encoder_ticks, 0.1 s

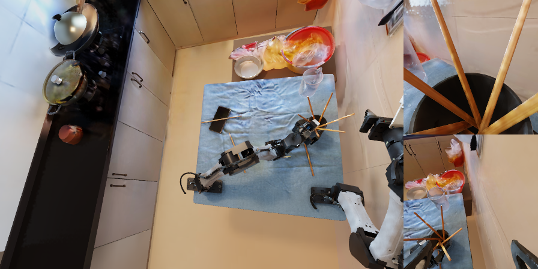R joints -9 54 84 -62 1 0, 248 -351 384, 83 -15 -54, -17 -99 1, 93. L joints -63 137 78 49 -13 -1, 316 -231 84, 64 -75 -17, -76 -64 -2, 76. Camera 2 4 1060, 25 30 -92, 8 -95 -29
1949,2659,2999,1341,2059,2049,93,1329,3612,2936,2610,1895,2034,76

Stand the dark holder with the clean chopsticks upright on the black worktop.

1953,2654,2998,1350,2062,2058,93,1328,3534,2875,2643,1889,2030,35
